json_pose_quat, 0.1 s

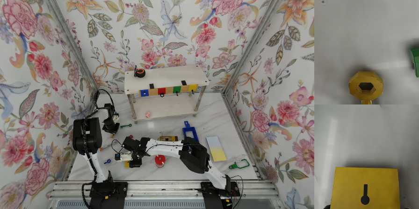R 146 194 27, -6 40 -92, 99 14 0, 63. L 347 348 13, -1 2 -100, -15 -99 -2, 17. Camera -110 31 878, 64 1 -77, 0 -100 -1
{"right": {"position": [0.146, 0.194, 0.027], "rotation": [0.156, -0.640, -0.740, -0.134], "gripper": 0.063}, "left": {"position": [0.347, 0.348, 0.013], "rotation": [0.009, -0.997, 0.073, 0.007], "gripper": 0.017}}

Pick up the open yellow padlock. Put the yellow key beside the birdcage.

{"right": {"gripper": 0.022}, "left": {"position": [0.344, 0.349, 0.011], "rotation": [0.011, -0.997, 0.073, 0.013], "gripper": 0.000}}
